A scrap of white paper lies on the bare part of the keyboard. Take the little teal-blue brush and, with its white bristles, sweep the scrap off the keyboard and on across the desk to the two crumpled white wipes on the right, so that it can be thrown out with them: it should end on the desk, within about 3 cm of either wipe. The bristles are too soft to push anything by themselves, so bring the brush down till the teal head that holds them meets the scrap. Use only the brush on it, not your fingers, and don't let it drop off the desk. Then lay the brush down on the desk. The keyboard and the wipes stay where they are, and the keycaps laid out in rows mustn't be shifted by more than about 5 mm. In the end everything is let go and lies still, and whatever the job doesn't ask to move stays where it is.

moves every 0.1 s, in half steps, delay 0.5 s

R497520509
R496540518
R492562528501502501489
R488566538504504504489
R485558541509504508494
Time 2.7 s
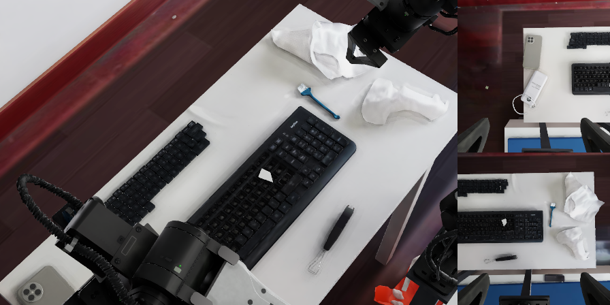C557 R555714446466590527566502575094 L466712338464588530562499579094

R483552545513504510492
R480552548513504510492
R479554550513502510500
R483532540513502510500
R483540543511502508492
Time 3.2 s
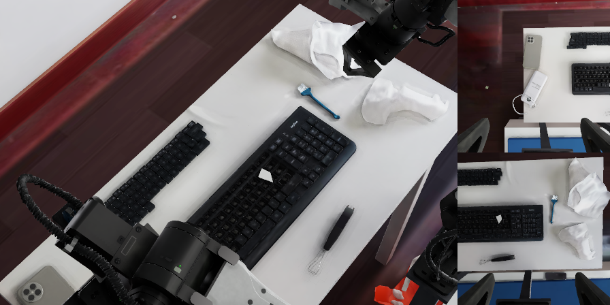C557 R555727448471593523568503574083 L466712338464588530562499579094

R480550545509502508492
R483570548506502506500
R485550538506502506500
R482548538507502507492
R479550544509502508492
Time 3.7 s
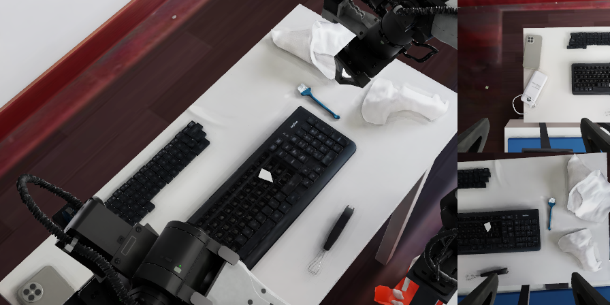C557 R554740454470592526570502572074 L466712338464588530562499579094

R480570548507502507495
R485554538503502506500
R483550540507502507492
R479548544509502508492
R480568545507502507500
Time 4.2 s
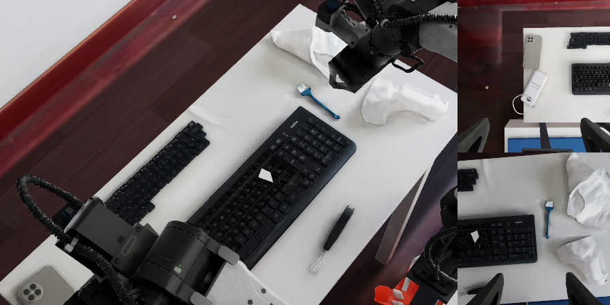C557 R552752460470591528571502570062 L466712338464588530562499579094

R486554534503502506500
R486552537504502507492
R482552544507502507492
R483568545507504507500
R487556533503502506500
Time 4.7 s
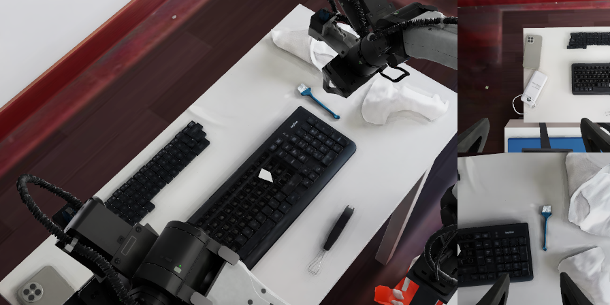C557 R550765466470591529572502569052 L466712338464588530562499579094

R489544531506502506494
R486532534507502507494
R486536531506502506500
R490538524503502506500
R493532521503502506500
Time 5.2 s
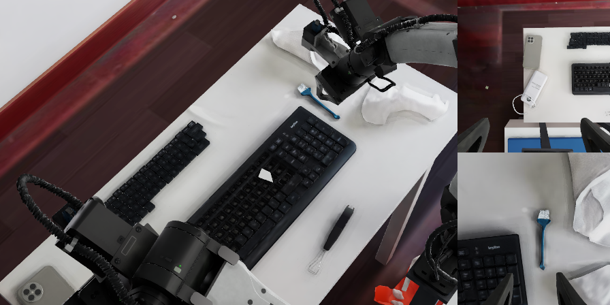C557 R549779471471591529574502568044 L466712338464588530562499579094

R494522517503502506500
R494518514
R494518511
R496522510
R497524509
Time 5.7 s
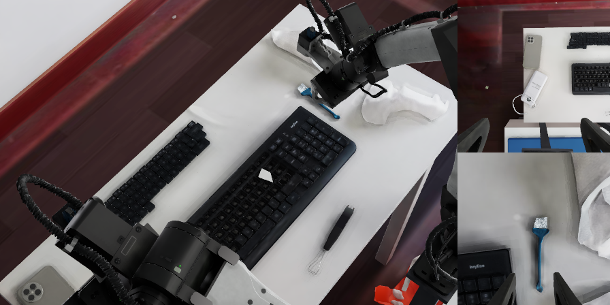C557 R547787476470590531574502567039 L466712338464588530562499579094

R496522510
R497514509
R497510506
R496504504
R497504503
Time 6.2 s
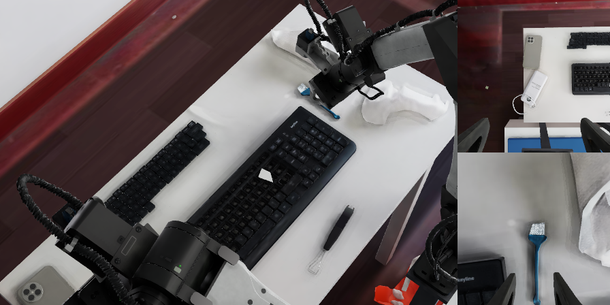C557 R547790478470590532575501567039 L466712338464588530562499579094

R497506503
R497506503
R497506503
R499506501
R499506501
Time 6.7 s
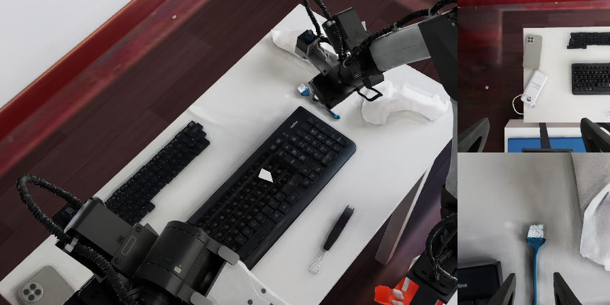C557 R547792479470590532575502566039 L466712338464588530562499579094

R499506501
R499506501
R499506501
R499506501
R499504499
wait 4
R500508497499502499495
R501512496499502499495
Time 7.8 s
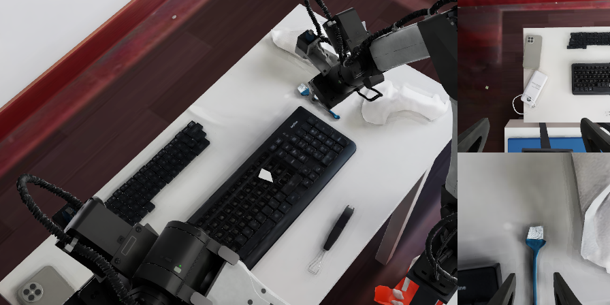C557 R547792479468589532575503566039 L466712338464588530562499579094

R503516494
R503518494
R503518497
R501516499
R500516500
R500516500
R500512503
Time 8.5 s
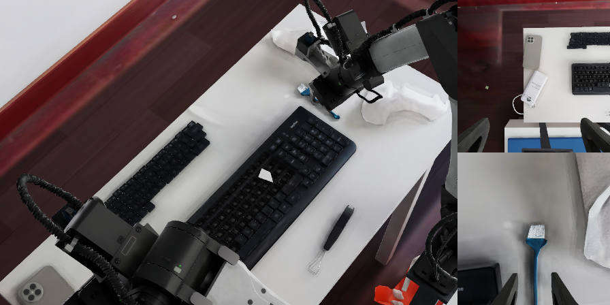C557 R547794478468589532575503566034 L466712338464588530562499579094

R499514501
R499514501
R500516500
R504522496
R500500500500500500500
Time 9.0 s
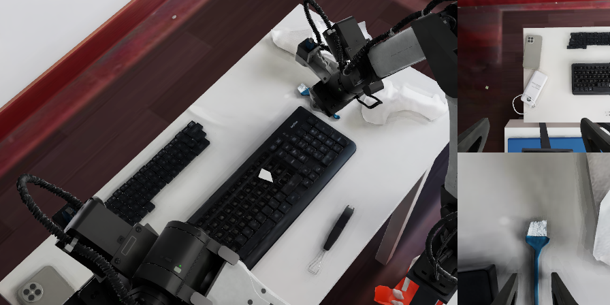C557 R547797478469590531575503566034 L466712338464588530562499579094

R500500500
hold
hold
R501502499499500499466
R501500499499500499466
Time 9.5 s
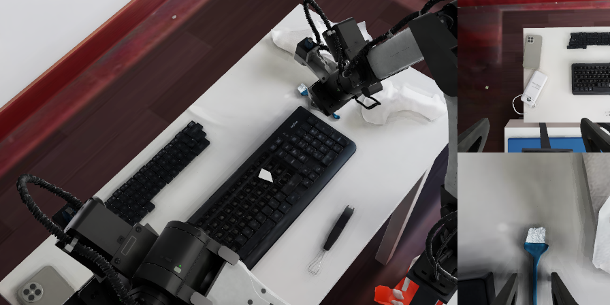C557 R546797479467588534575502566034 L466712338464588530562499579094

R501502499499500499487
hold
hold
hold
hold
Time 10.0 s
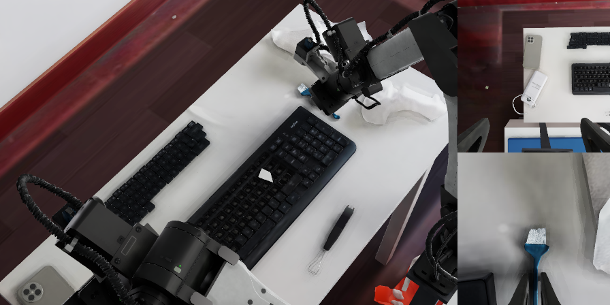C557 R546797479467588534575503567009 L466712338464588530562499579094

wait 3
R501480496497500497496
R501460493494500494496
R497424483490500490496
R494390475487500487496
R484376459487498482496
R477382438483498477496
R481424411476500470496
R494458395469502466496
R505474409473506468496
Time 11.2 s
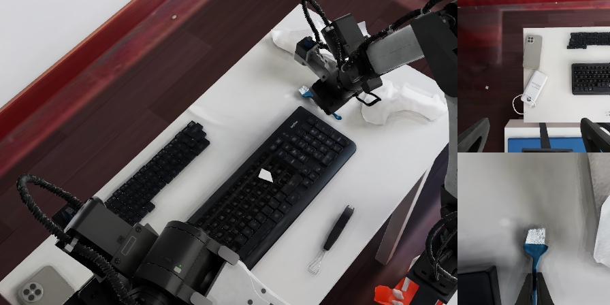C557 R547795478470591528574504567005 L466712338464588530562499579094

R502476415477506469496
R498480417477506469496
R494484421479506470496
R494492415477506469496
R498494411477506466496
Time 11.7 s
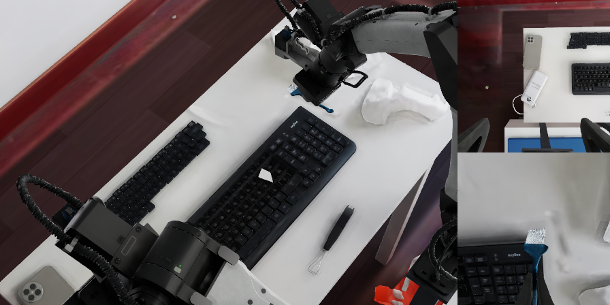C557 R539780466479597515571504570005 L466712338464588530562499579094

R499492418479504468496
R498494417480504469496
R498498414481506470496
R498500414483506472496
R498500422486504477496
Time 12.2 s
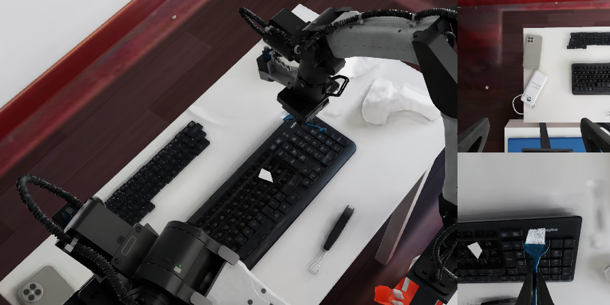C557 R534779452493600501571505571005 L466712338464588530562499579094

R500500435489506483496
R501498448491506486496
R501498453493506487496
R504498459494504489496
R505494466494504492496
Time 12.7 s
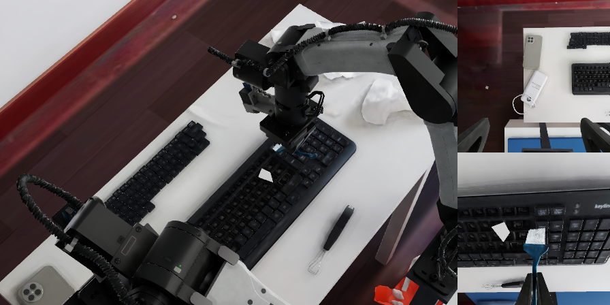C557 R530781436507599490570502571005 L466712338464588530562499579094

R507494470494504492496
R508496472496504490496
R508498469494502489496
R508498466494502489496
R508498469494502489496
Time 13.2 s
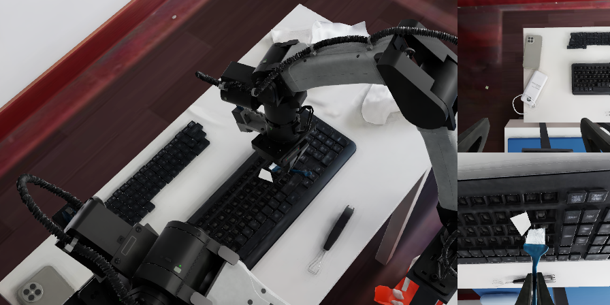C557 R528783429511598487571501571005 L466712338464588530562499579094

R510494476496502490496
R513492482497502492496
R513490484497502492496
R513490484497502492496
R513490484497502492496
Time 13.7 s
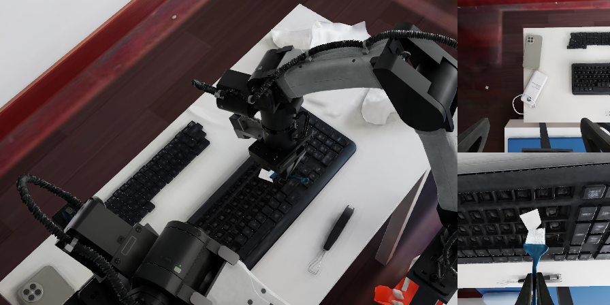C557 R527784426512598486571502570005 L466712338464588530562499579094

R513490484497502492496
R513490484496502493496
R513490484496502493496
R513490484497500492496
R514490486497500492496
R514490486497500492496
R514490486497500492496
R514490486497500492496
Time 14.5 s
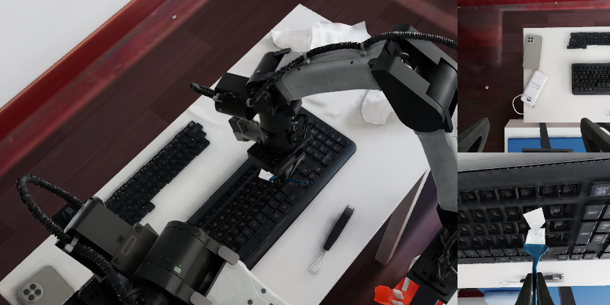C557 R526785425513598485571502570005 L466712338464588530562499579094

R514490486497500492496
R511490489499502493496
R508492491
R503492497
R501494499
R500494500
R500494500
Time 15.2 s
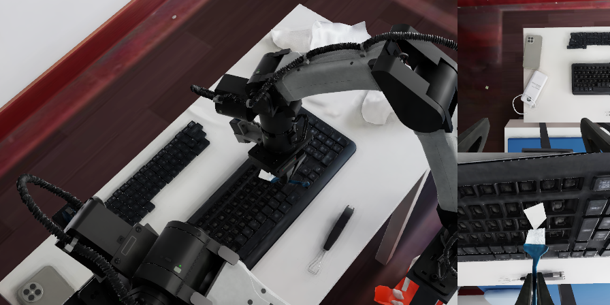C557 R527784424514598484571501570005 L466712338464588530562499579094

R500494500
R500494500
R500494500
R500494500
R500494500
R499494501
R497494503
R497496503
R497496503
R497496503
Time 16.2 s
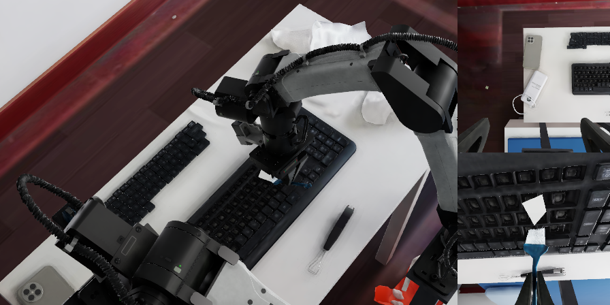C557 R528784423516597483572500569005 L466712338464588530562499579094

R497496503
R499502504
R499508507
R499510507
R497516509
R499522510
R499524510
R499528510
R497532509
R497532509
R500534508
R504538507
R504536507
R504536507
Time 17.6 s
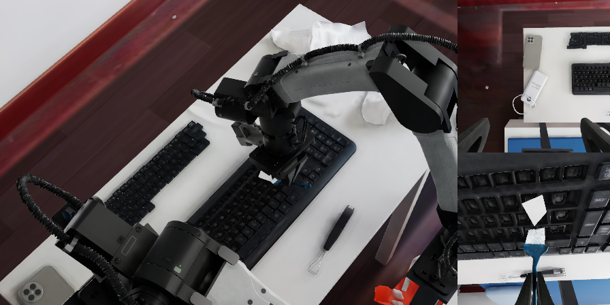C557 R528785423517597483572500569005 L466712338464588530562499579094

R503536506
R504534507
R504536507
R504538507
R500500500
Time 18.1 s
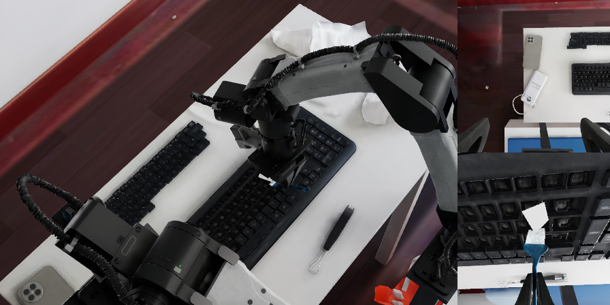C557 R528787423516597483572500569005 L466712338464588530562499579094

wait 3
R497506506
R494510509
R493510510
R490512513
R486512517
R483514517
R480514520
R476514524
R475514526
R472514528503500506496
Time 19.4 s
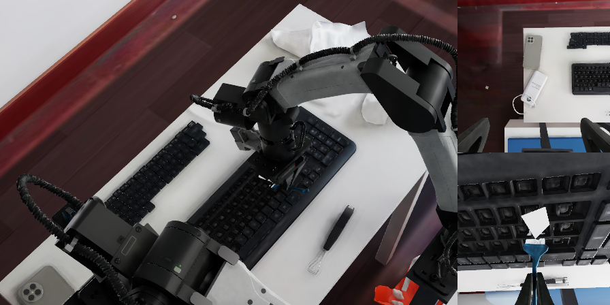C557 R527789423517597483572500569005 L466712338464588530562499579094

R468516533503500508496
R469516531503500508496
R469516534504500510496
R468516536504498510496
R469516534504498510496
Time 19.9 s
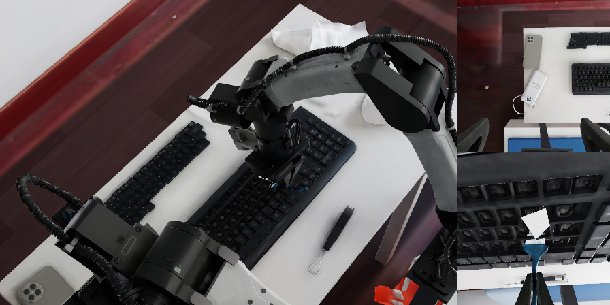C557 R527789423520596482572498569005 L466712338464588530562499579094

R471518536504498510496
R471518536506498508496
R472518534506498508496
R473518533506498508496
R478518531506498508496
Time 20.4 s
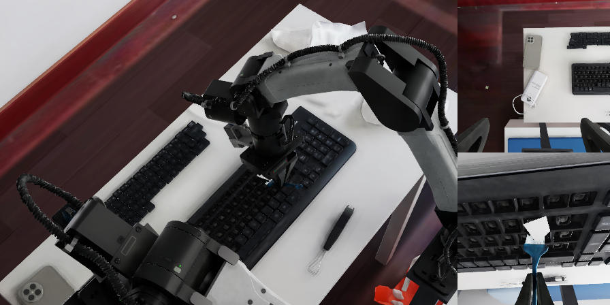C557 R525788425520596481572499569005 L466712338464588530562499579094

R479518530506498508496
R480518528506500508496
R480518528507500510496
R480518528506500508496
R480518528506500508496
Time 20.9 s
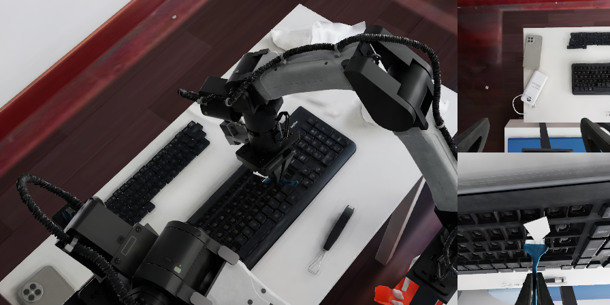C557 R523788426520596480572499569005 L466712338464588530562499579094

R480518528506500508496
R480518528506500508496
R480518528506500508496
R482518527507498510496
R483518526509498508496
R483518526509498508496
R483518526509500508496
R468518541509500508496
R452516557509500508496
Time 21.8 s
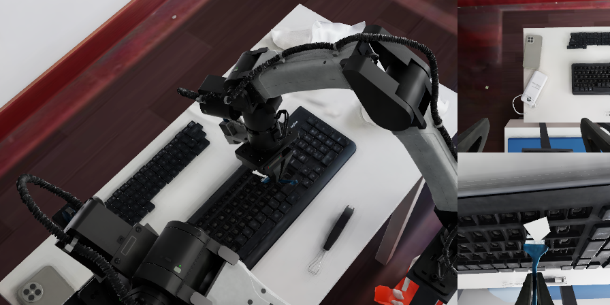C557 R523788427520596479572500569005 L466712338464588530562499579094

R438516574510500510496
R428518584511498511496
R427518582513500513496
R428518578513500513496
R442510558516514513496
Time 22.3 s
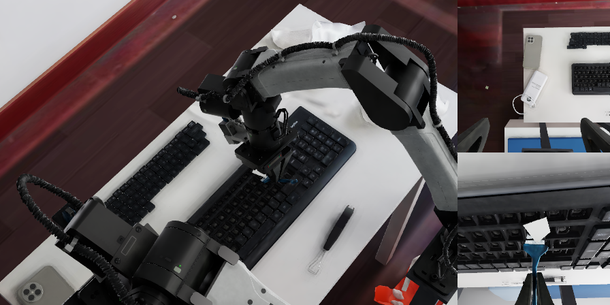C557 R522788427521595478572500569005 L466712338464588530562499579094

R468496530513526504496
R490474496507540496496
R489462486507548496496
R493466482506554494496
R497470475504556496496
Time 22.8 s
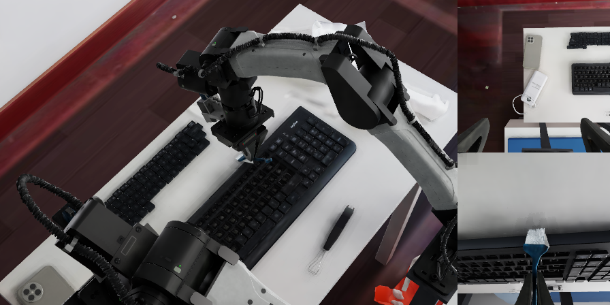C557 R510788440516597480574502567005 L466712338464588530562499579094

R493472473504556496496
R490472470504556499496
R486474472506556503496
R483476472506558503496
R481472473506558506496
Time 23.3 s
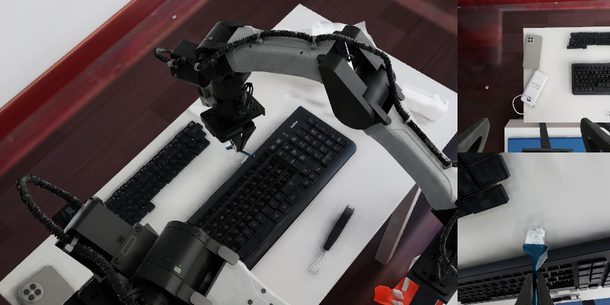C557 R506788443510598483588499547005 L466712338464588530562499579094

R477470475507558507496
R479470473507558507496
R477472475507558507496
R479472473507558507496
R479474473507558507496
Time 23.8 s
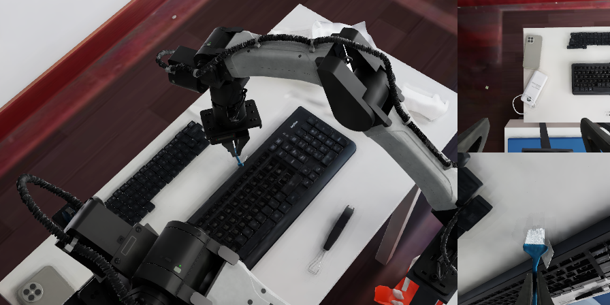C557 R506789440509598484599494516005 L466712338464588530562499579094

R479472476507558507496
R477472478507556507496
R484470482506542508496
R487470482506542506496
R487470482506544506496
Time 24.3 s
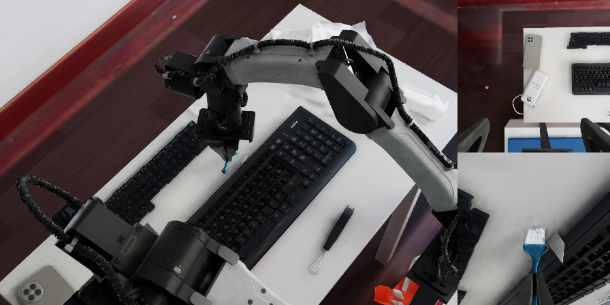C557 R503789436504599487598494482005 L466712338464588530562499579094

R487470482509540506496
R490470482507534504496
R494470486507524504496
R500468492507514504496
R503468494506508503496
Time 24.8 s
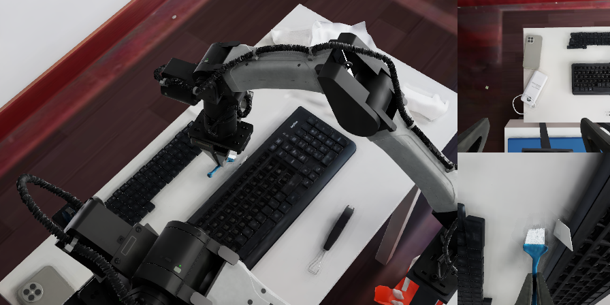C557 R500790433500599490589495454005 L466712338464588530562499579094

R504468493506504503496
R504468493506502503496
R504468493506502503496
R504468493506500503496
R504468493506500503496
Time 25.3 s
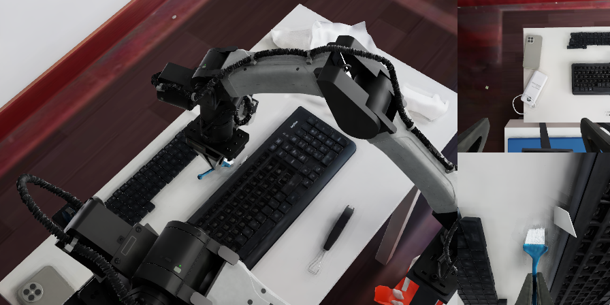C557 R498791431498600491580497440005 L466712338464588530562499579094

R504468493506500503496
R504468493506500503496
R504468493506500503496
R504468493506500503496
R503470494
R501480496
R504496499
R507506499
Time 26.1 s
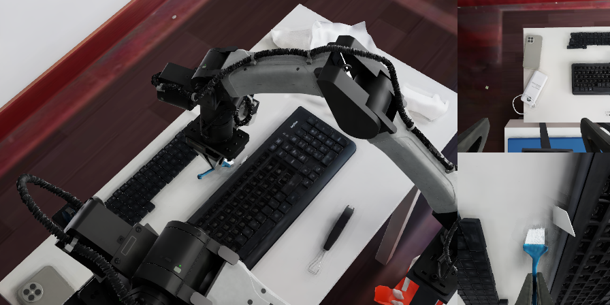C557 R498790431498600491579497439005 L466712338464588530562499579094

R507506499
R507506499
R507506499
R507506499
R507506499
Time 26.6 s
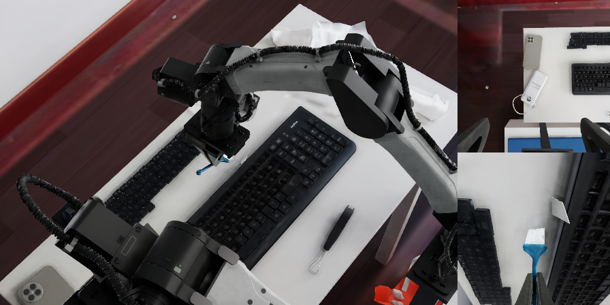C557 R497786431495600494579500439005 L466712338464588530562499579094

R507506499
R507506499
R506506497
R506504497
R504504499
R504502499
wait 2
R507500496499492499496
R513498493497484500496
R523494486496470501496
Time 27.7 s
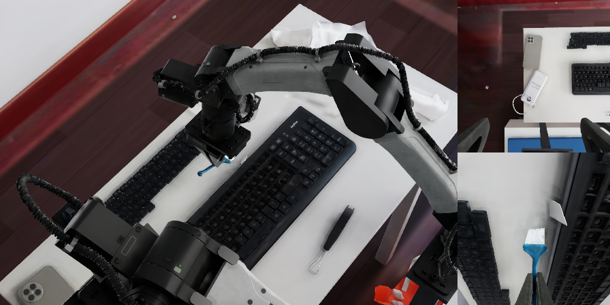C557 R498786431496600494579499439005 L466712338464588530562499579094

R525486483494458503496
R524478481493450507496
R521478481493444510496
R531484477489442509496
R535490479487440510496
R537496480487440510496
R537498483489442511496
R525500491490452513496
